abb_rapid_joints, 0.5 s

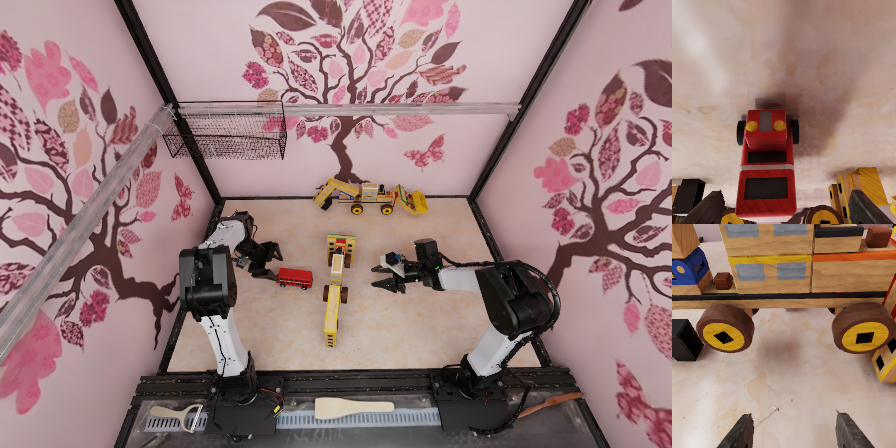R joints 15 101 41 12 -61 -44, 301 -76 90, 10 93 -36, 99 -10 0, 45. L joints 6 113 82 -64 30 -75, 352 255 71, -3 -50 -87, 99 -14 4, 71. Camera -123 63 887, 63 -1 -77, -2 -100 0
T_ROB_R: MoveAbsJ [14.6,100.8,41.3,12.0,-61.1,-43.8], vmax, fine, tool0;
T_ROB_R: g_MoveTo 45.4;
T_ROB_L: MoveAbsJ [6.0,113.3,82.0,-63.8,29.7,-74.9], vmax, fine, tool0;
T_ROB_L: g_MoveTo 70.8;

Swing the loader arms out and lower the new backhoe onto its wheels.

T_ROB_R: g_MoveTo 45.5;
T_ROB_L: MoveAbsJ [9.2,110.1,92.3,-76.9,28.1,-68.9], vmax, fine, tool0;
T_ROB_L: g_MoveTo 59.2;
